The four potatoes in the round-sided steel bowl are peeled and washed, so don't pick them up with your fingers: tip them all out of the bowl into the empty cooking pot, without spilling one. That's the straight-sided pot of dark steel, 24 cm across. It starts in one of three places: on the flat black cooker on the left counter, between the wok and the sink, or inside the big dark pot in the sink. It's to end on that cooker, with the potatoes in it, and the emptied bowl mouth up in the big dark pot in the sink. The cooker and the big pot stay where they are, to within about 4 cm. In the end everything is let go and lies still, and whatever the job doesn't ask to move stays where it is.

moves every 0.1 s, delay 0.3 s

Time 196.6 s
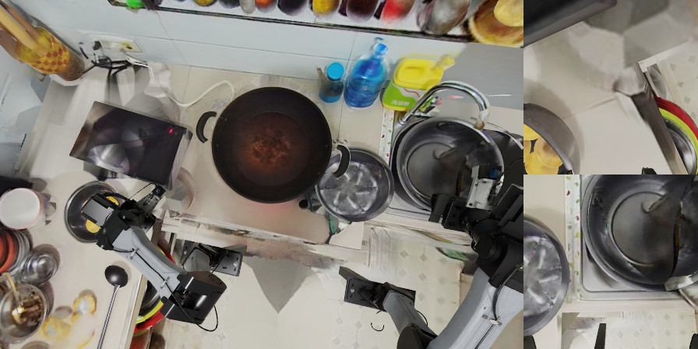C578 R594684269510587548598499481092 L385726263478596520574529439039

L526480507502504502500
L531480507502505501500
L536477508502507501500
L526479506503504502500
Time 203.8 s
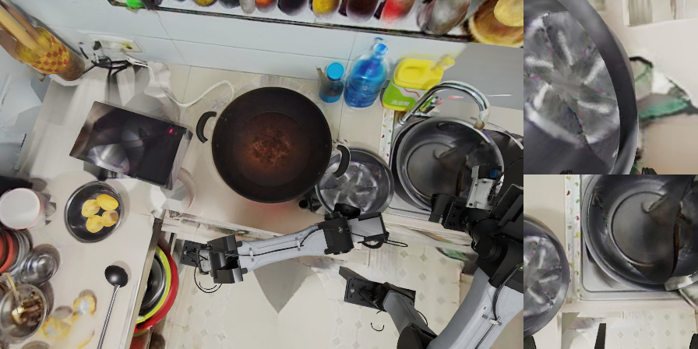C578 R594684269510587548598499481092 L539726261522594527475532409039

L499501498
L499501498
L499501498
L499501498
L499501499
hold
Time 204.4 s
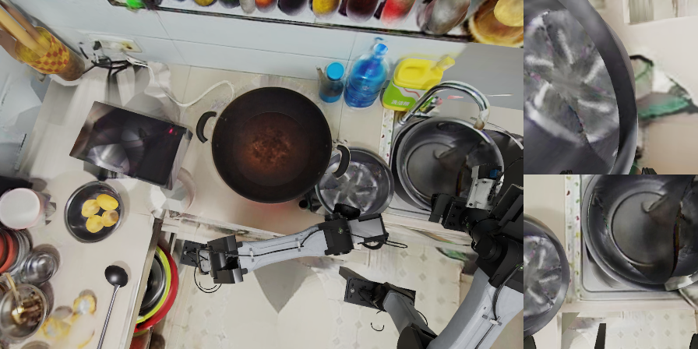C578 R594684269510587548598499481092 L539726261522594527474533409039

hold
hold
hold
L500502499498500501500
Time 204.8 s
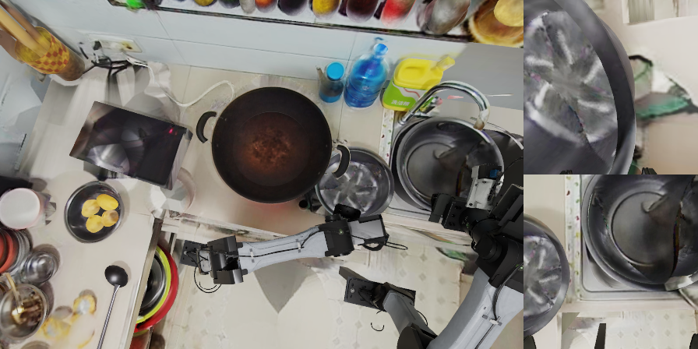C578 R594684269510587548598499481092 L539726261522594528474533409039

L502502499496500501500
L505506499493500500500
L511507500491501499500
L514511501490501497500
L514516504490501497500
L512520506493500497500
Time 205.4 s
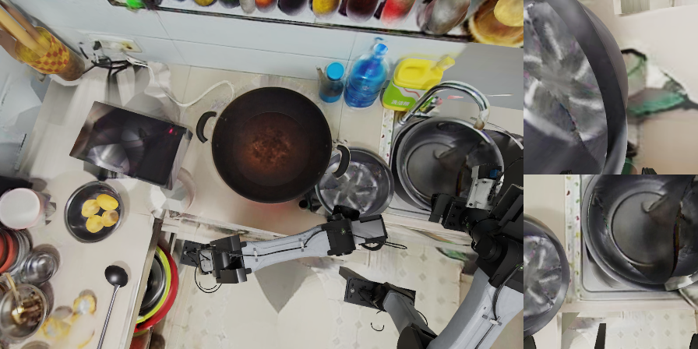C578 R594684269510587548598499481092 L538730260517595525472529408039

L509522506495501498500
L504522504496501499500
L501516503496501500500
L501513504497501500500
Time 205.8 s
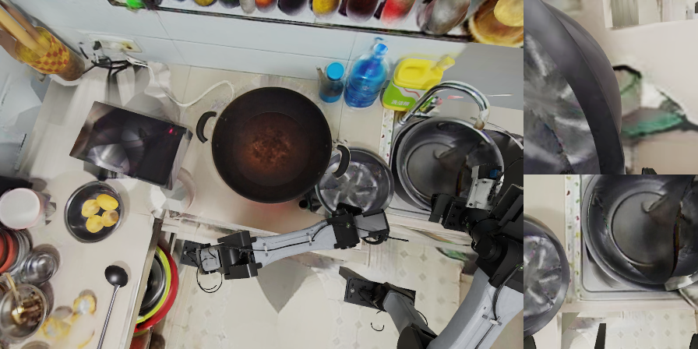C578 R594684269510587548598499481092 L541736261518596520473524407039

L503511505497501499500
L502512505497501500500
L501513504497501500500
L501511504
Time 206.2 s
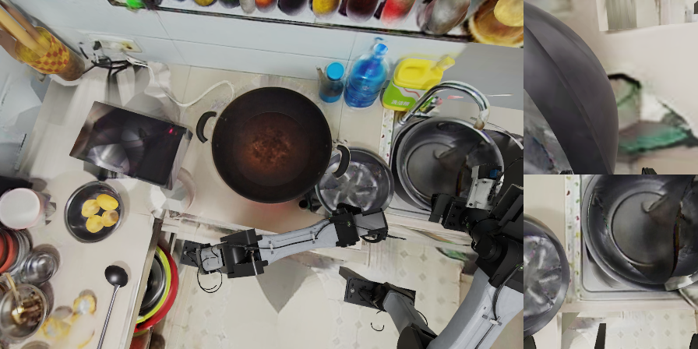C578 R594684269510587548598499481092 L542741261518597519473523407039

L501509504497501499494
L502509504497500499494
L503506503499501500500
L503504502500501500500
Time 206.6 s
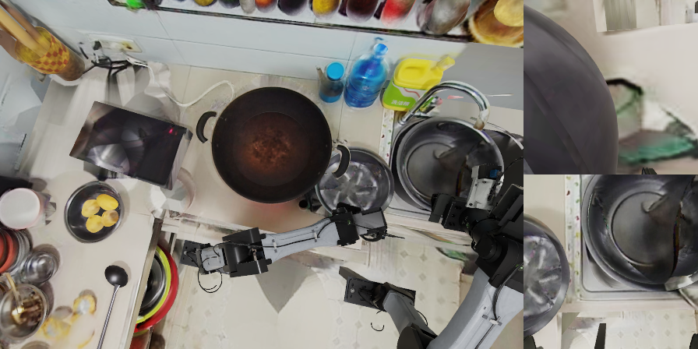C578 R594684269510587548598499481092 L542745261517597519472523407038

L503501502
L503499502
L503499502
L503499503
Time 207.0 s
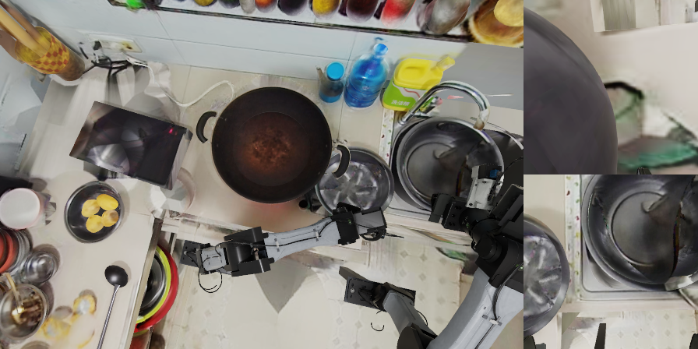C578 R594684269510587548598499481092 L542747262517597518472522407033

L503499503
L502499503
L503499503
L502499503
L503499503
L503499503
L503499503
L502499503
L503499503
L503499503500501499467
L503499503500501499467
L502499503500501499489
L503498505501501499490
L502499505501501499490
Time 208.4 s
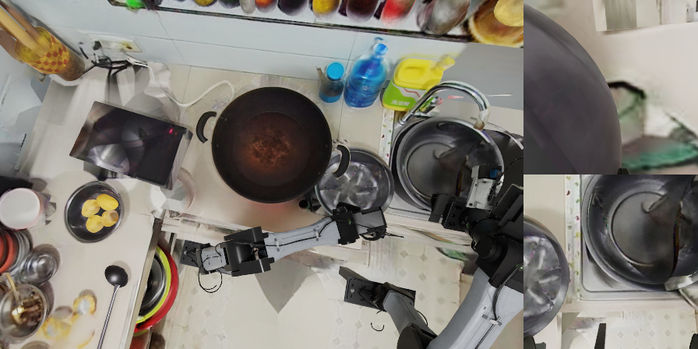C578 R594684269510587548598499481092 L542747262517597518473522406011

L504493505502501498490
L505488505502501497490
L509474506504501494490
L513460507506502490490
L514445502507504488490
L515430498508506485490
L510426486508510484490
L513428491508509482490
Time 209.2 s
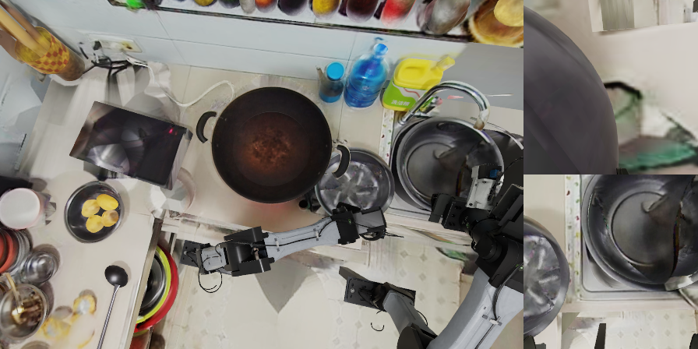C578 R594684269510587548598499481092 L542747261516597517472522406011

L507428485508511482490
L504440494508508484490
L496453488507510487490
L493460481506513489490
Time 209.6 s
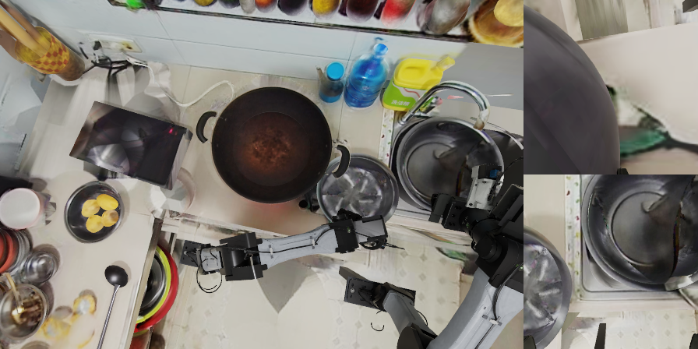C578 R594684269510587548598499481092 L542741255520597516465522409011

L491461477505514489490
L492458473505515488490
L493456471505516486490
L495455476505514486490
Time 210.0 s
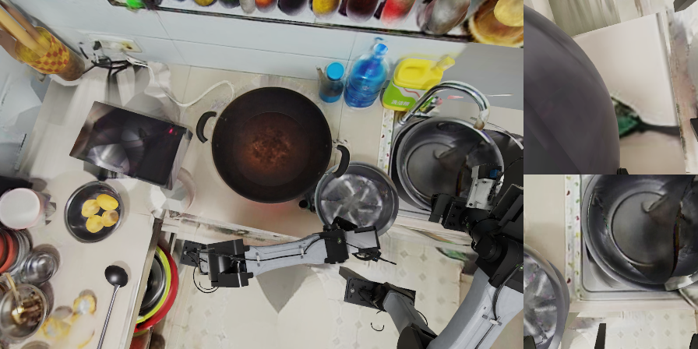C578 R594684269510587548598499481092 L537739248521597514457522413011

L496449476505511485490
L496444477506508484490
L496444480506506484490
L494430481507501482490
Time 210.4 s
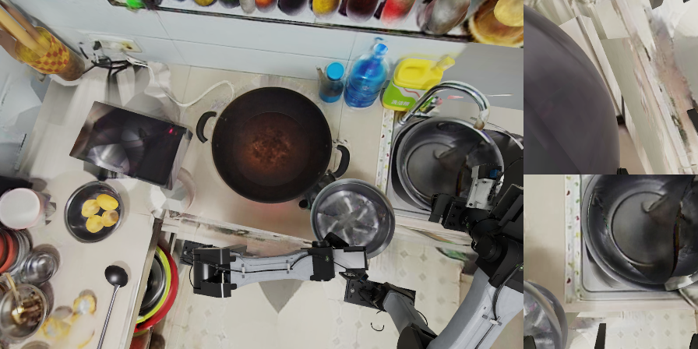C578 R594684269510587548598499481092 L531738236523597510444522420011

L491419483509496481490
L497428493508494481490
L502415498508492476490
L510424506507493476490
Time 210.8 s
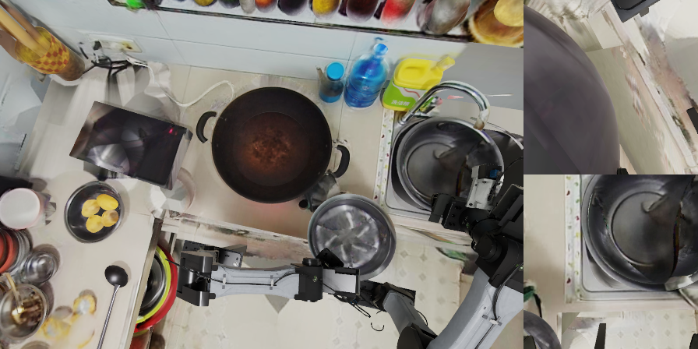C578 R594684269510587548598499481092 L525730225526596509437523426011

L502412506508491475490
L505423507507493477490
L496414513507491476490
L501425516506492477490
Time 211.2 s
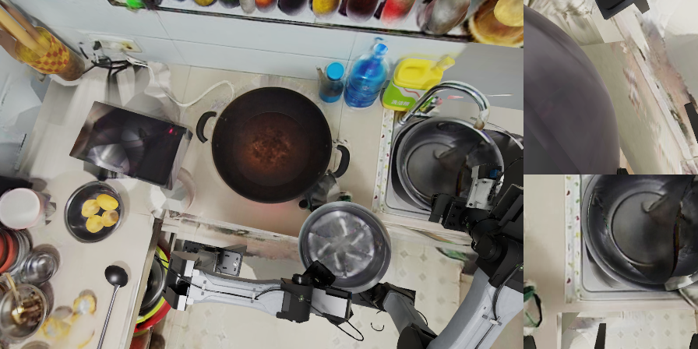C578 R594684269510587548598499481092 L519721220528595513439528426011

L492416521508490476490
L498426518507492477490
L488421528508490477490
L493432527507492478490
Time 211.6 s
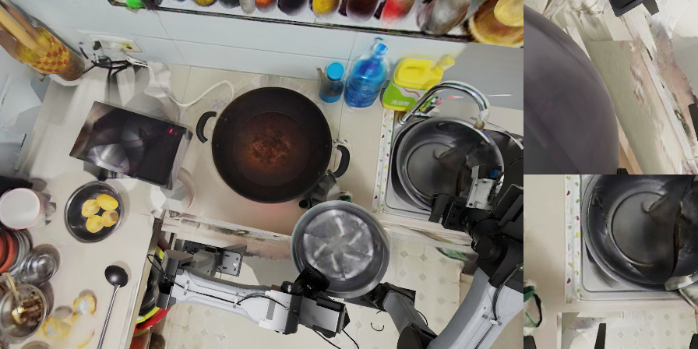C578 R594684269510587548598499481092 L516710220532593517444533424011

L483426536508489478490
L490434530507491479490
L485437537507489480490
L481441542508487481490
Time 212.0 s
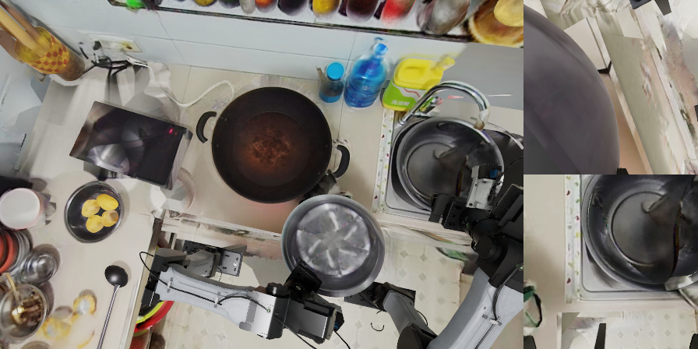C578 R594684269510587548598499481092 L511700222536591521449538423011

L474442547508486483490
L481445540508489482490
L479450540508489482490
L473456541508489484490
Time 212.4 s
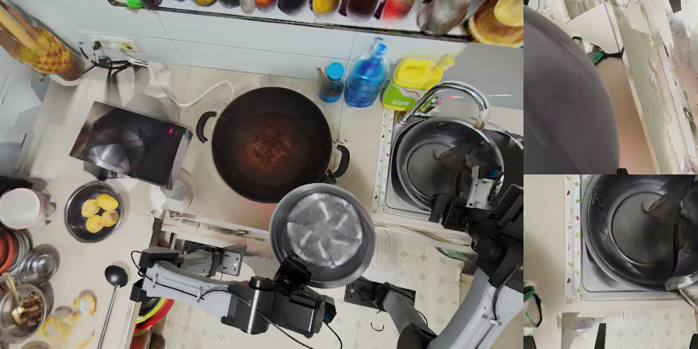C578 R594684269510587548598499481092 L505693228536590525455540420011

L466460545508488487490
L471465537508490488490
L470472534507491490490
L468478534507490492490
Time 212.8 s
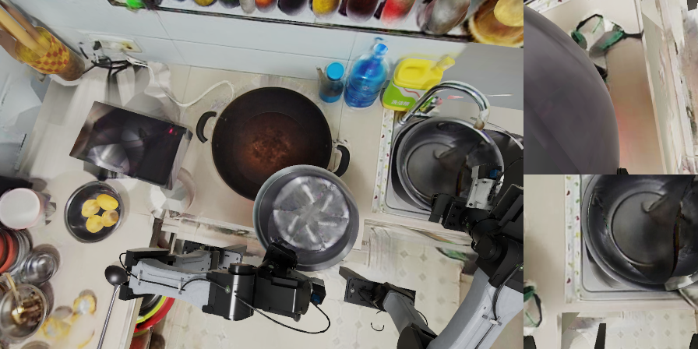C578 R594684269510587548598499481092 L498687237537588530466543416011

L462482538506489494490
L468481531507491494490
L467480529508491493490
L465481529508491493490
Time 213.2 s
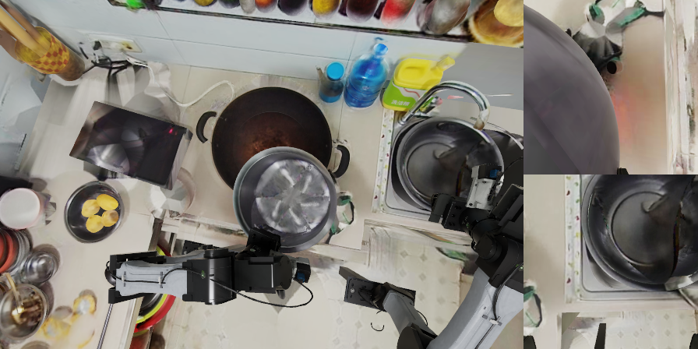C578 R594684269510587548598499481092 L489685246535587534477543413011

L459482532508488494490
L466481526508491494490
L466481524509491495490
L464482524508491495490
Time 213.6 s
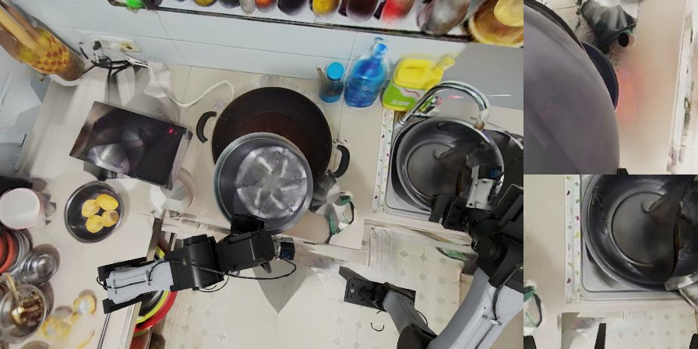C578 R594684269510587548598499481092 L480685255531588537489542410011

L459482526509488496490
L467482520510492496490
L468480518511493497490
L465479520510492497490
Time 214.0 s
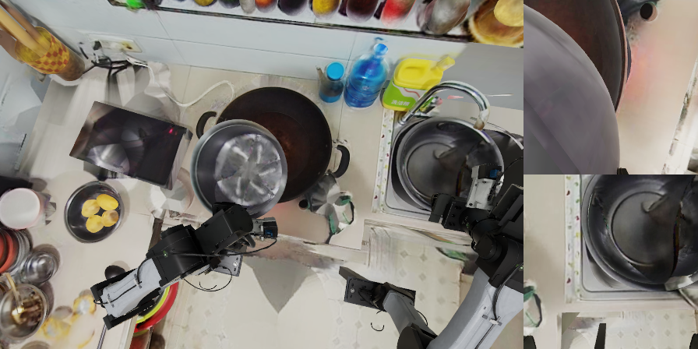C578 R594684269510587548598499481092 L469685263525588540503541409011

L460477524511489498490
L470476518512493498490
L473473517513495498490
L471471519513495498490
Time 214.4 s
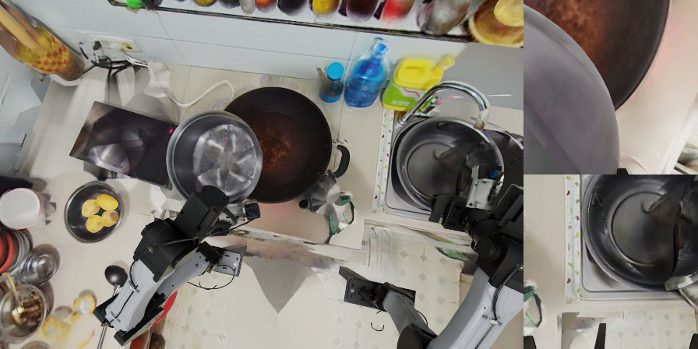C578 R594684269510587548598499481092 L457685270519588544517541410011

L465468524515492499490
L474467521515496500490
L475466521516497500490
L472465522516496500490
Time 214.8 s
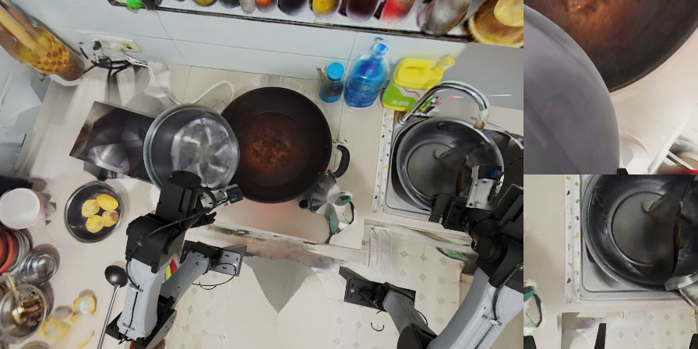C578 R594684269510587548598499481092 L446686275511589545530540413011

L466465525516494501490
L474465520516496502490
L474467519516497503490
L471468520515497503490
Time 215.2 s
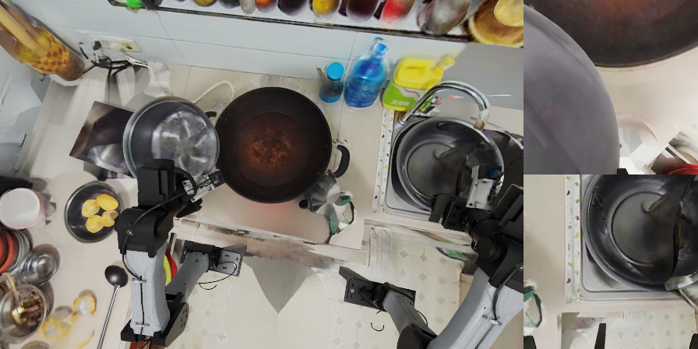C578 R594684269510587548598499481092 L435685281505589546540540418011

L464469523515494504490
L472469520515496504490
L473471519514497504490
L471472520514497504490
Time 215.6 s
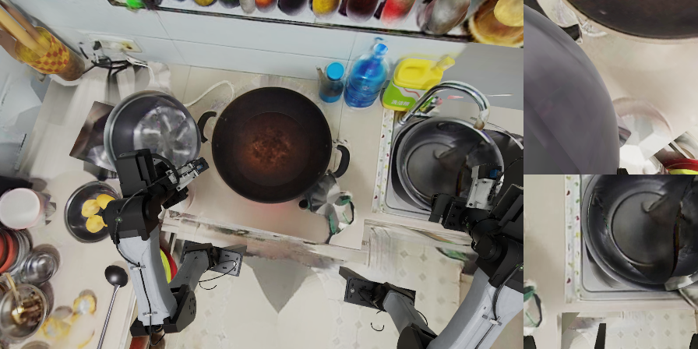C578 R594684269510587548598499481092 L425686287500589546548540422011

L465474524513495504490
L472472520513497505490
L473474520512497505490
L471475522513497505490
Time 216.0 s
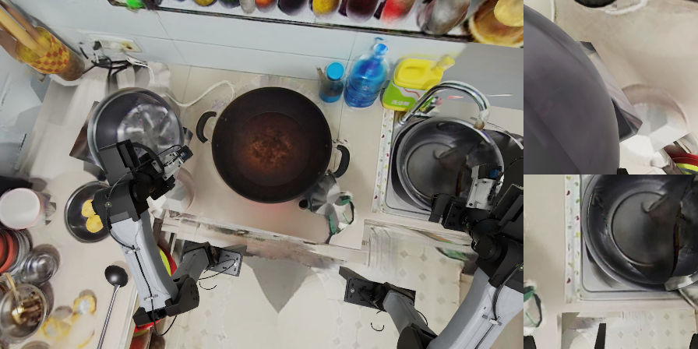C578 R594684269510587548598499481092 L414689292495590544556539426011

L465478525512495505490
L472476521512496505490
L472478521511496505490
L469479523512495505490
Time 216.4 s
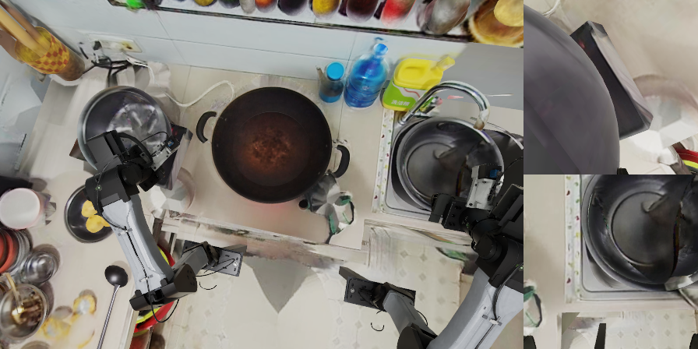C578 R594684269510587548598499481092 L405693297492591540562536430011

L463482525511493505490
L470479521511494506490
L470479521510494506490
L467480523511493507490
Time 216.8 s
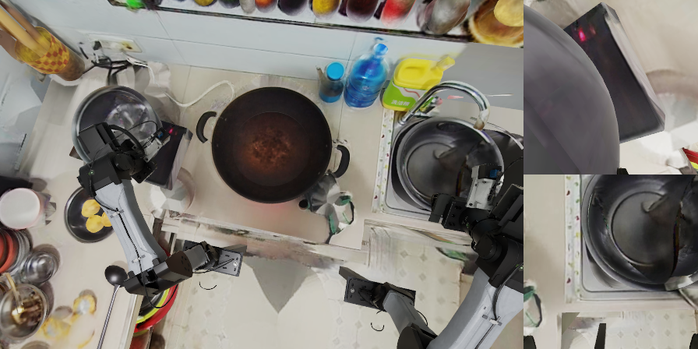C578 R594684269510587548598499481092 L396699302491593536567533433011

L461484526510491507490
L466480521510492507490
L466481520509492507490
L463481523510492508490
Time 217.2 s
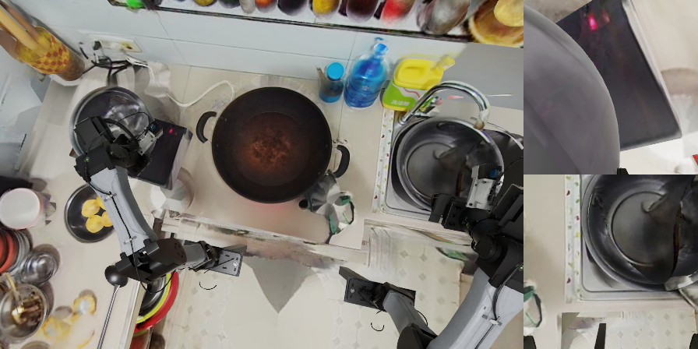C578 R594684269510587548598499481092 L389706307491594533571529436011

L458484528510492508490
L466478521510494508490
L469483518509494507490
L469486518509494507490
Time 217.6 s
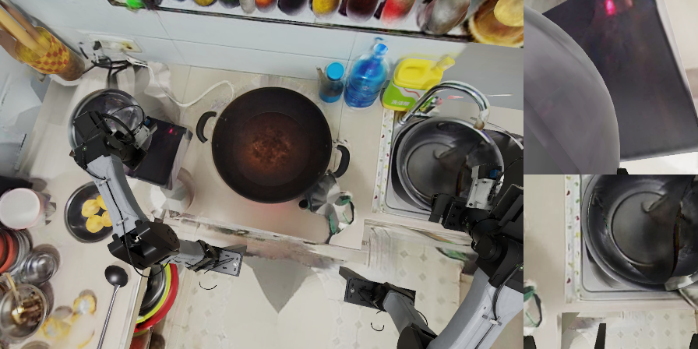C578 R594684269510587548598499481092 L382714311490596528576525441011

L472480518510495508490
L478485512508496506490
L483486509508497506490
L486491506507498505490
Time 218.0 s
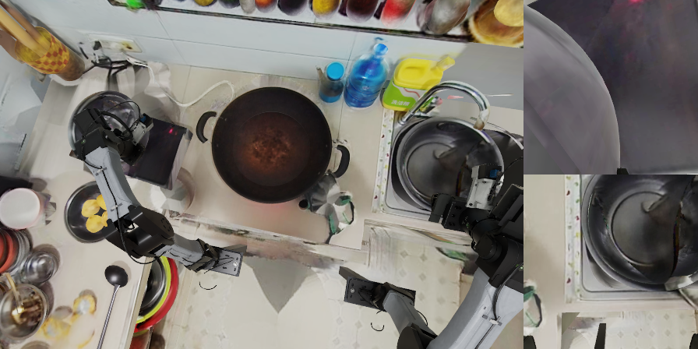C578 R594684269510587548598499481092 L376722315490597524580522444011

L490499502505498504490
L491498500504498503490
L490496502504498503490
L489491504506498504490
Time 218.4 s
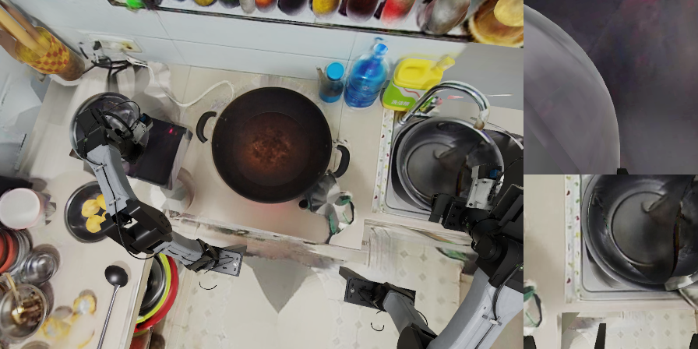C578 R594684269510587548598499481092 L375727316490597523581521445011

L489491504506499504490
L490491503505499503490
L491492502505499503490
L491495501505499502490
